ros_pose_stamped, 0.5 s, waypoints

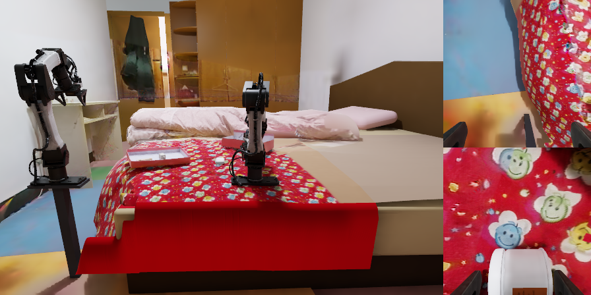R 249 -420 22, 49 16 -86, 28 -96 -2, 66. L 275 454 307, 47 0 -88, -2 -100 -1, 94. Camera -961 -251 404, 97 -2 -26, -2 -100 0
right_pose: {position: {x: 0.2489, y: -0.4202, z: 0.0221}, orientation: {x: -0.954, y: -0.133, z: -0.263, w: 0.045}}
right_gripper: {position: 0.0662}
left_pose: {position: {x: 0.2751, y: 0.4545, z: 0.3071}, orientation: {x: -0.970, y: 0.010, z: -0.242, w: 0.003}}
left_gripper: {position: 0.0940}

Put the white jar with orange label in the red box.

right_pose: {position: {x: 0.2536, y: -0.4221, z: 0.0194}, orientation: {x: -0.956, y: -0.121, z: -0.264, w: 0.035}}
right_gripper: {position: 0.0484}
